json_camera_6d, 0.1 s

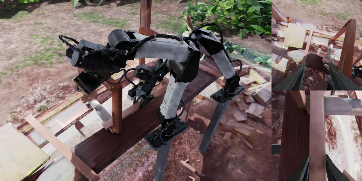R 9 78 1080, -45 84 31, -65 -54 53, 38. L -181 -25 708, -61 28 75, 49 -61 62, 60. Camera 814, 0 -72 -69
{"right": {"position": [0.009, 0.078, 1.080], "rotation": [-0.614, -0.040, -0.788, -0.648, -0.544, 0.533], "gripper": 0.038}, "left": {"position": [-0.181, -0.025, 0.708], "rotation": [-0.627, -0.743, -0.235, 0.489, -0.609, 0.624], "gripper": 0.060}}

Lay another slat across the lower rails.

{"right": {"position": [0.015, 0.074, 1.078], "rotation": [-0.629, -0.028, -0.777, -0.650, -0.530, 0.545], "gripper": 0.000}, "left": {"position": [-0.181, -0.025, 0.708], "rotation": [-0.625, -0.744, -0.235, 0.490, -0.609, 0.624], "gripper": 0.060}}
